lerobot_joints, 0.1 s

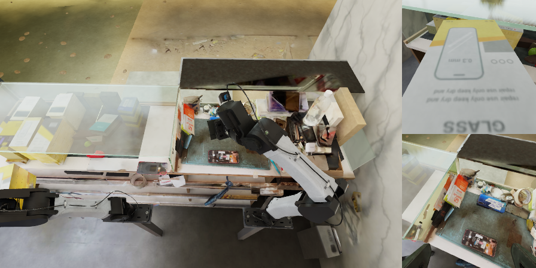R joints 52 77 97 -64 24 21, 260 -87 353, 73 26 -63, 35 -94 1, 91. L joints 110 123 98 -63 65 86, 1 755 143, 85 33 -42, 37 -93 2, 78. Camera -178 -28 940, 54 2 -84, 3 -100 -1
{"right_j1.pos": 52.1, "right_j2.pos": 77.2, "right_j3.pos": 96.7, "right_j4.pos": -63.6, "right_j5.pos": 24.0, "right_j6.pos": 21.0, "right_grip.pos": 99, "left_j1.pos": 109.8, "left_j2.pos": 122.8, "left_j3.pos": 97.8, "left_j4.pos": -62.6, "left_j5.pos": 65.1, "left_j6.pos": 86.5, "left_grip.pos": 84}

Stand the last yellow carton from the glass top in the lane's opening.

{"right_j1.pos": 52.1, "right_j2.pos": 77.2, "right_j3.pos": 96.7, "right_j4.pos": -63.6, "right_j5.pos": 24.0, "right_j6.pos": 21.0, "right_grip.pos": 100, "left_j1.pos": 107.8, "left_j2.pos": 137.4, "left_j3.pos": 109.4, "left_j4.pos": -69.6, "left_j5.pos": 79.8, "left_j6.pos": 97.1, "left_grip.pos": 40}
